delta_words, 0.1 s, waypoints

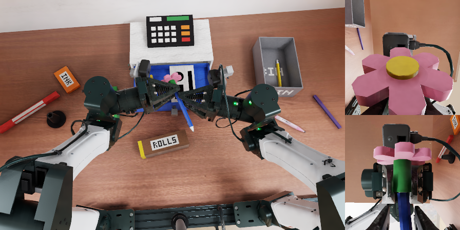R 28 536 231, -98 0 22, 0 100 0, 22. L 3 536 253, 97 -1 24, -1 -100 0, 18. Camera 786, 0 95 32, 100 0 0

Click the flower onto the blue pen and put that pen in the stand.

R right 26 up 3 near 4 tipaway 0 open 14 L left 4 down 2 ccw 1 close 18
